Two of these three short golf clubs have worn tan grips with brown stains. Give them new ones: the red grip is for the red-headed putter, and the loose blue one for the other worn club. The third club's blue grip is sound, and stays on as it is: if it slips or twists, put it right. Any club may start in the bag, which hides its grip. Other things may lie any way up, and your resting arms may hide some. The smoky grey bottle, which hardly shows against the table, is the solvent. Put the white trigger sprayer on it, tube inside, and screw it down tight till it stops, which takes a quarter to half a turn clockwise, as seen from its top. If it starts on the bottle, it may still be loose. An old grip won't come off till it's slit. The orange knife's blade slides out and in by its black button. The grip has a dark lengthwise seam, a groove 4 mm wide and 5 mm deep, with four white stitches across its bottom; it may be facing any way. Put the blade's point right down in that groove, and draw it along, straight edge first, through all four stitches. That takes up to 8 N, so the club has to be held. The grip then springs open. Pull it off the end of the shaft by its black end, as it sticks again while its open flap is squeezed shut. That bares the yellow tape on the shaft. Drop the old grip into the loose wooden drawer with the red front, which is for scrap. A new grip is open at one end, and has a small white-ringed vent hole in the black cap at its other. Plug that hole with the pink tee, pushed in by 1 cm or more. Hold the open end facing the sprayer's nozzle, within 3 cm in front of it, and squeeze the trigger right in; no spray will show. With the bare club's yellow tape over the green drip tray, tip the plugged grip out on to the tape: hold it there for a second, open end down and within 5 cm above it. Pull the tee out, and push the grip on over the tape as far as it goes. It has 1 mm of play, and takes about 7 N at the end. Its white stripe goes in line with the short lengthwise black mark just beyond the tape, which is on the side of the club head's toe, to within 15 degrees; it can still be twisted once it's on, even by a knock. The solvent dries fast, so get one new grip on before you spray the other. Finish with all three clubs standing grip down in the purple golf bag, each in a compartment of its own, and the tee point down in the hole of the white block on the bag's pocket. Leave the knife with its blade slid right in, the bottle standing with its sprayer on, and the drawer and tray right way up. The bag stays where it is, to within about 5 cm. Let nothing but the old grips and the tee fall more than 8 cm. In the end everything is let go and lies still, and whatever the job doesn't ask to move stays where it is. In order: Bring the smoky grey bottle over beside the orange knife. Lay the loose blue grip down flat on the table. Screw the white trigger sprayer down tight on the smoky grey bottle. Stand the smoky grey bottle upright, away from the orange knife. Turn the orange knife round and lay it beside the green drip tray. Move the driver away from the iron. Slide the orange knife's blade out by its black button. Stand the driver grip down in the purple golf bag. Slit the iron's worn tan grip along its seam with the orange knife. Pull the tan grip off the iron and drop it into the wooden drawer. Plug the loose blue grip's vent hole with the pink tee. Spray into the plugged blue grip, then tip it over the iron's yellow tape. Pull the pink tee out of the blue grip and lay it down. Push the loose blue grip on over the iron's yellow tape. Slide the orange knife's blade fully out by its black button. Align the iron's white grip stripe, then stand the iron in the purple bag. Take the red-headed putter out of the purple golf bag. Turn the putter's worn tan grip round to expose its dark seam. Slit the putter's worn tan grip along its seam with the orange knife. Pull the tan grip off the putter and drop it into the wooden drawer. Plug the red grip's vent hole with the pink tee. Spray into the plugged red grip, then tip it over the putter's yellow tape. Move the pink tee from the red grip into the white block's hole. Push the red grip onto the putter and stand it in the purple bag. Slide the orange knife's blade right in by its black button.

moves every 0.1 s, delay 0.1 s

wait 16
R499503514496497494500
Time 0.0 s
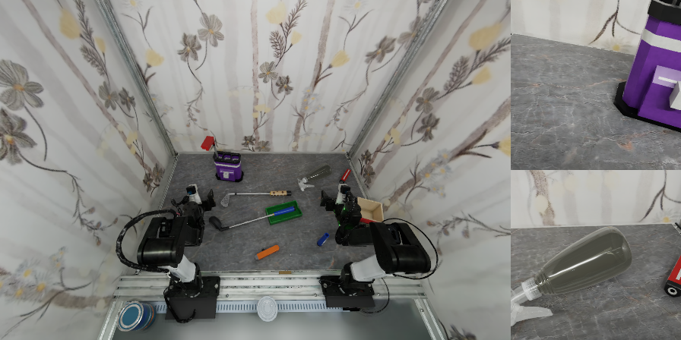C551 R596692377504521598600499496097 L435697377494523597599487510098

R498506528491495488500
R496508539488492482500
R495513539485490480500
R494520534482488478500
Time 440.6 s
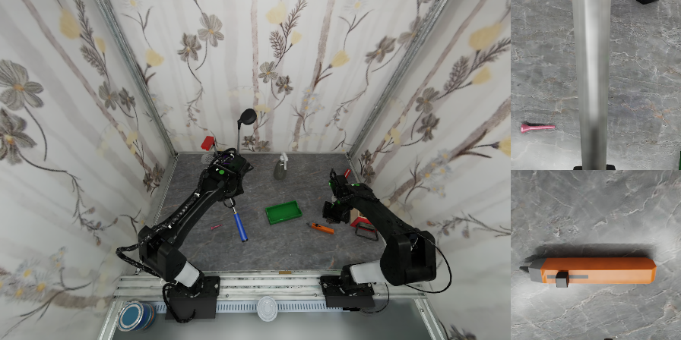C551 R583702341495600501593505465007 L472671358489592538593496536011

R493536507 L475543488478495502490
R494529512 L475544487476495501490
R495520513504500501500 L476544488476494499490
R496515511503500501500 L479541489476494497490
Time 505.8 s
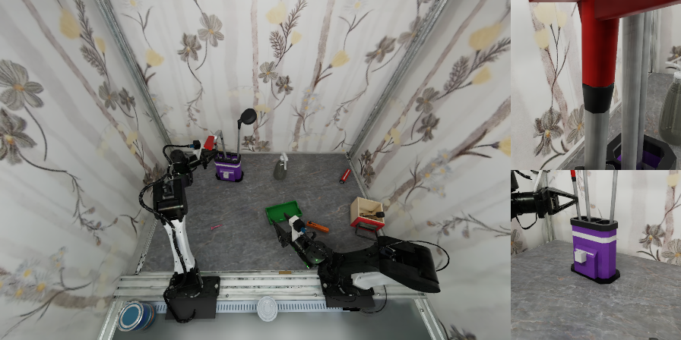C551 R524675334444497583583501556054 L453669421585495553553511416011

L500502501
hold
L500502500
L501489500
L502476500
L502463499
L502450498
L502437496
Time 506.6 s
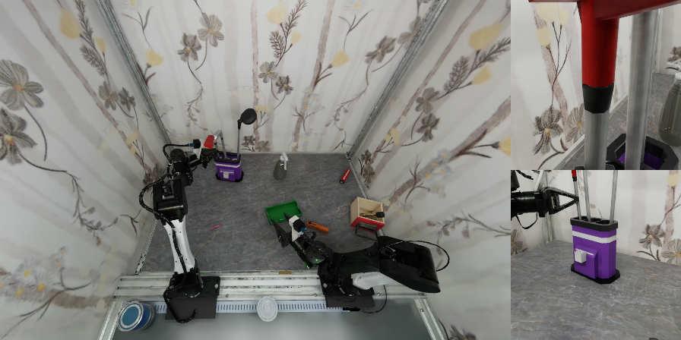C551 R524675334444497583583501556054 L453668422585497553553506416011

L502426495504501502490
L502421493506501502490
L502424492506501502490
L502429491505501501490
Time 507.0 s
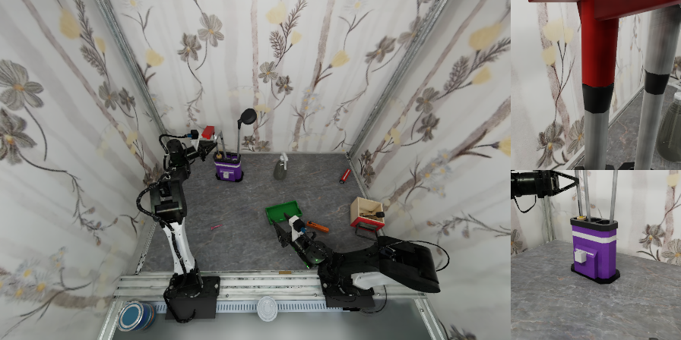C551 R524675334444497583583501556054 L453653424584497553553506416011

L502432490504501501490
L503432489503501501490
L503429487504501501490
L503430486505501502490
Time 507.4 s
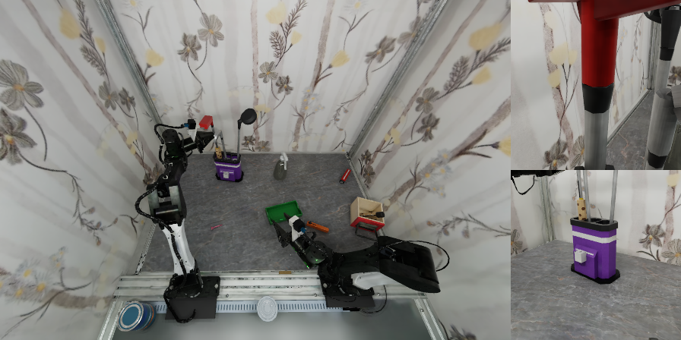C551 R524675334444497583583501556054 L453641425584497553554505416010

L503434485505501502490
L503443484506501502490
L503451484506501502490
L503460484506501502490
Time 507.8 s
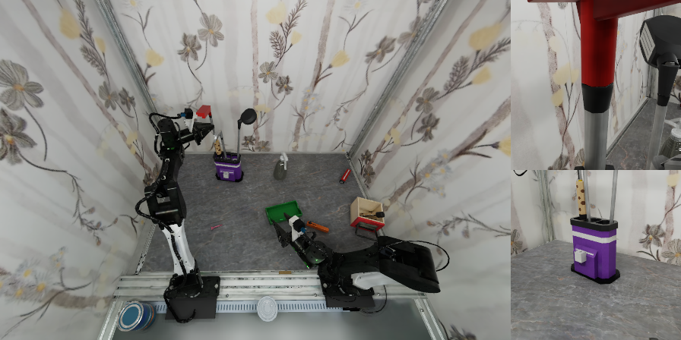C551 R524675334444497583583501556054 L453632425584498553554504416010

L503464484506501502490
L503467484506501502490
L503467484507501502490
L503466484508501502490
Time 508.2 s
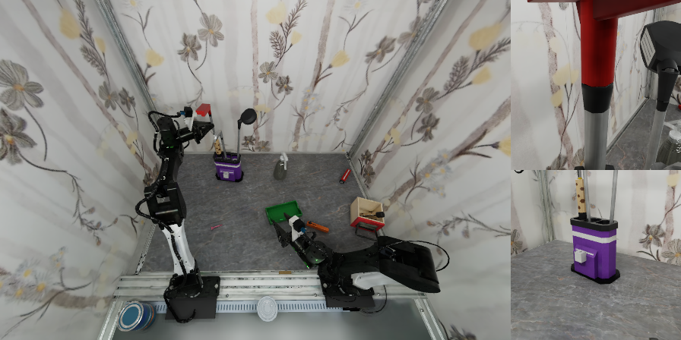C551 R524675334444497583583501556054 L453632425584498554554502416010

L504465484509501502490
L503465484509501502490
L503465484509501502490
L503465484509501502490
L504465484509501502490
L504465484509501503490
L503467485509501503490
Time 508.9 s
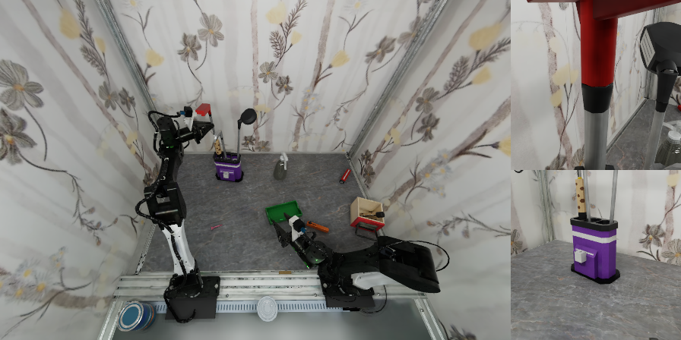C551 R524675334444497583583501556054 L453630425584498554554503416010

L503470486508501502490
L503474487507501502490
L502475488507501502490
L502475488507501502490
